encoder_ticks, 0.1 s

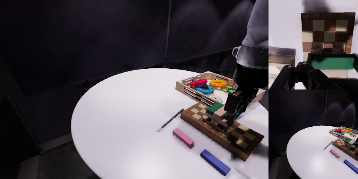R joints 21 -10 -3 -150 -4 138 19, 398 130 97, -2 -2 -100, -8 100 -1, 74. Camera 257 557 387, 78 -38 -49, -46 -89 -4
2291,1936,2012,342,2004,3617,2263,74

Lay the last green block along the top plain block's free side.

2290,1938,2007,320,2006,3654,2244,49
